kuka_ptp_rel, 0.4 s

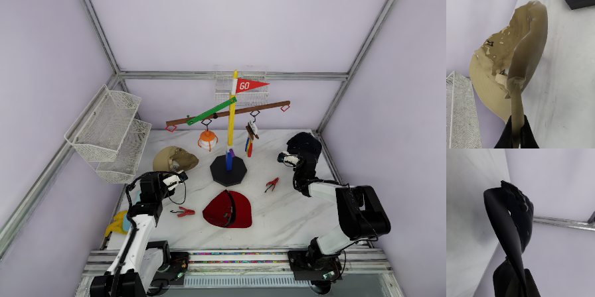R joints 5 91 37 34 27 -82, 435 -340 147, 88 -38 -30, 28 -9 95, 4. L joints 5 51 26 -6 6 67, 309 309 152, 86 -4 -51, -48 -43 -76, 6. Camera -130 74 885, 64 -2 -77, -1 -100 1

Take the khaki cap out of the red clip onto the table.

R: GRIP(0.0)
L: PTP_REL {A1 -2.91, A2 14.71, A3 4.76, A4 8.84, A5 -2.83, A6 -1.52}
L: GRIP(0.0)
